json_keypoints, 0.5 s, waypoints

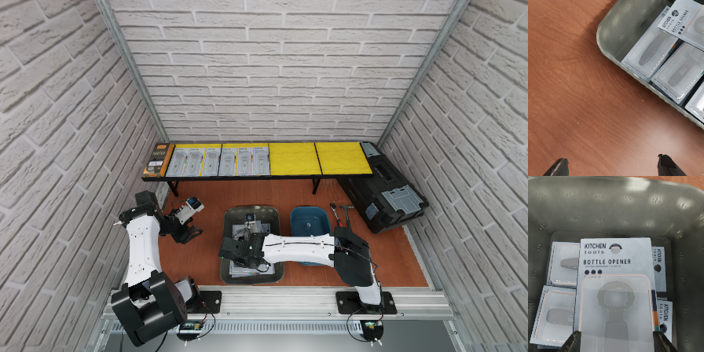R 196 94 99, 63 2 -78, 10 -99 6, 52. L 222 309 162, 36 -45 -81, -76 -65 2, 59. Camera -124 61 886, 63 -1 -78, 0 -100 1
{"right": {"points": [121.0, 92.1, 192.8, 192.4, 129.7, 97.1, 199.5, 58.6, 101.2]}, "left": {"points": [178.0, 363.2, 259.4, 191.9, 283.5, 162.3, 251.7, 334.6, 160.8]}}

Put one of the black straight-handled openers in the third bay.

{"right": {"points": [142.3, 36.9, 253.2, 219.0, 75.2, 162.6, 224.4, 7.5, 164.0]}, "left": {"points": [173.2, 349.8, 256.8, 182.7, 269.0, 160.2, 245.3, 316.3, 158.7]}}
